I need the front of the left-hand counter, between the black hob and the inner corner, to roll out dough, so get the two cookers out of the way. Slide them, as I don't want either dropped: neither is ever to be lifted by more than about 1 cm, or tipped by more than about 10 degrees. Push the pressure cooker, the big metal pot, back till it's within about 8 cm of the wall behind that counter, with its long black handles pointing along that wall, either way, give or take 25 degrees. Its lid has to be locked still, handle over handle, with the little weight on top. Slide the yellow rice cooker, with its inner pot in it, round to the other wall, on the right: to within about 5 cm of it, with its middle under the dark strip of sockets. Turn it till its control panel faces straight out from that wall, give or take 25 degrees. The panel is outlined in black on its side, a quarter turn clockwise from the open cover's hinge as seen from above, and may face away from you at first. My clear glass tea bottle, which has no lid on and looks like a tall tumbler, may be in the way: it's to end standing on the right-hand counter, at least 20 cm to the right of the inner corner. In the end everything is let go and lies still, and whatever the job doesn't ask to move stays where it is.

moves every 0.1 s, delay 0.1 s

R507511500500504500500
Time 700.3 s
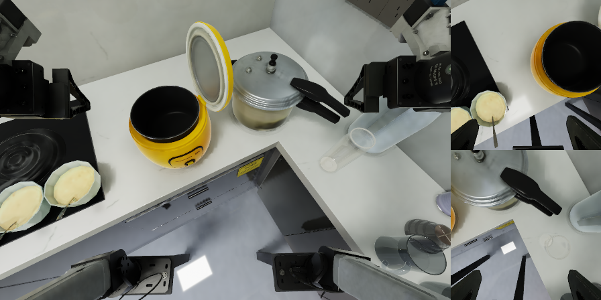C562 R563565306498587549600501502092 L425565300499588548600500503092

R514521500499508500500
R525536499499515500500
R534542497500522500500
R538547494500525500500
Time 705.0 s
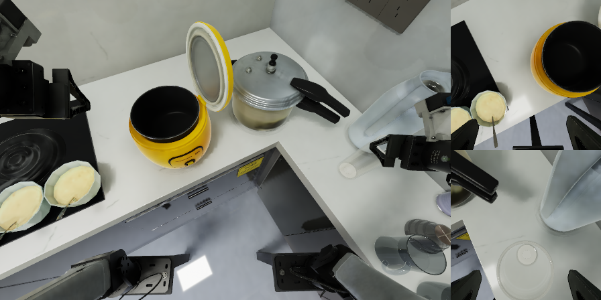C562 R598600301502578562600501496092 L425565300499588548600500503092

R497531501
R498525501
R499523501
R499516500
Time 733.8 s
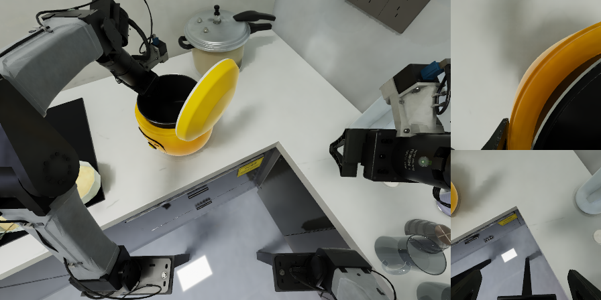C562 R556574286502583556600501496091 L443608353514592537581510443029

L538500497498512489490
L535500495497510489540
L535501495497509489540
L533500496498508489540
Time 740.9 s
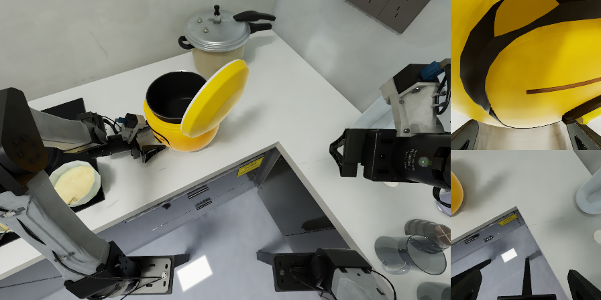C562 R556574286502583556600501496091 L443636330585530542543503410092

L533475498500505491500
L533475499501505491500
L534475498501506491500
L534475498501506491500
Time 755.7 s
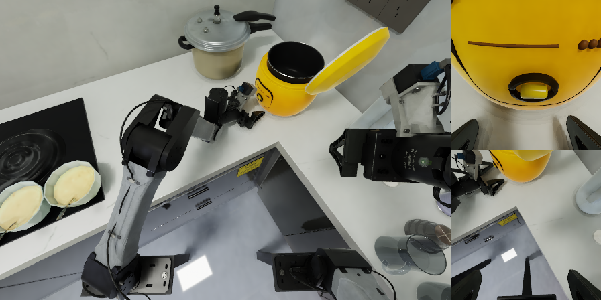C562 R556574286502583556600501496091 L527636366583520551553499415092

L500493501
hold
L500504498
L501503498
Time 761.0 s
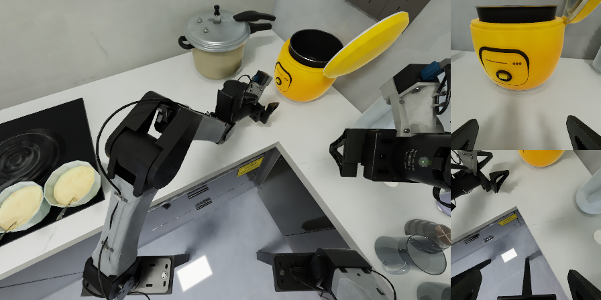C562 R556574286502583556600501496091 L534620361577519561562499422092

L500500498
L500500498
hold
hold
hold
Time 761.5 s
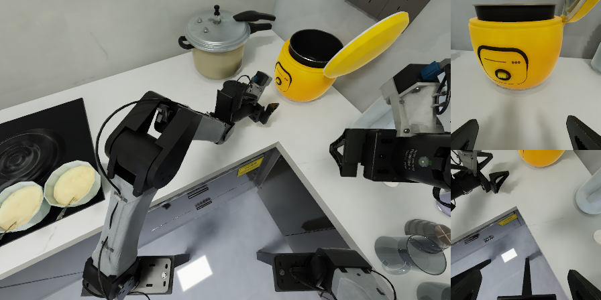C562 R556574286502583556600501496091 L534621360577520560561499421092

hold
hold
hold
hold
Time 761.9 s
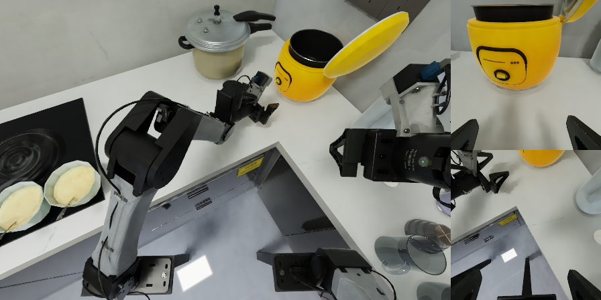C562 R556574286502583556600501496091 L534621360578519560561500421092

hold
hold
hold
hold
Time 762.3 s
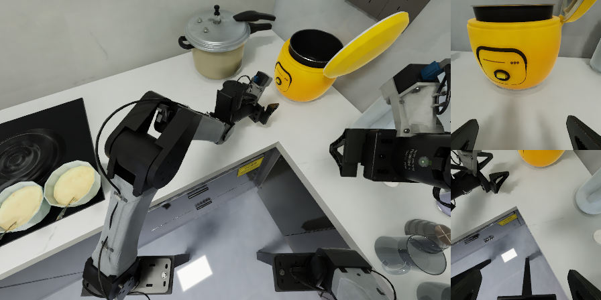C562 R556574286502583556600501496091 L534621360578519560561500421092

hold
hold
hold
hold
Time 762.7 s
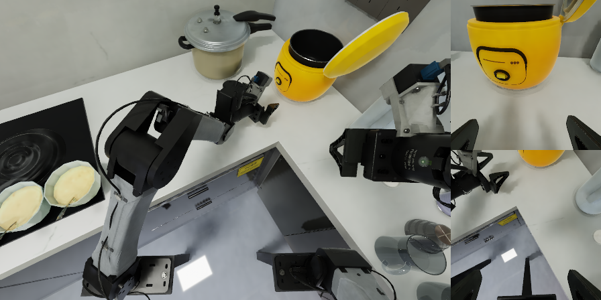C562 R556574286502583556600501496091 L534621360578519560561500421092

done
